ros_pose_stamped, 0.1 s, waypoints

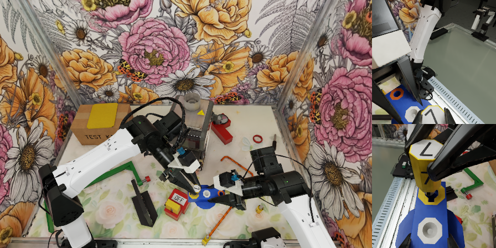R 111 -124 270, -1 91 -41, 100 4 6, 32. L 107 -69 329, -64 -67 -37, -73 68 3, 22. Camera -124 -52 883, 64 1 -77, 1 -100 -1
right_pose: {position: {x: 0.1109, y: -0.1235, z: 0.2699}, orientation: {x: -0.569, y: -0.619, z: -0.393, w: 0.373}}
right_gripper: {position: 0.0323}
left_pose: {position: {x: 0.1073, y: -0.0691, z: 0.3287}, orientation: {x: 0.336, y: -0.755, z: 0.214, w: 0.520}}
left_gripper: {position: 0.0217}

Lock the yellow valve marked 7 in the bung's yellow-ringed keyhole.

right_pose: {position: {x: 0.1106, y: -0.1238, z: 0.2697}, orientation: {x: -0.573, y: -0.618, z: -0.390, w: 0.371}}
right_gripper: {position: 0.0000}
left_pose: {position: {x: 0.1107, y: -0.0685, z: 0.3239}, orientation: {x: 0.342, y: -0.754, z: 0.217, w: 0.516}}
left_gripper: {position: 0.0000}
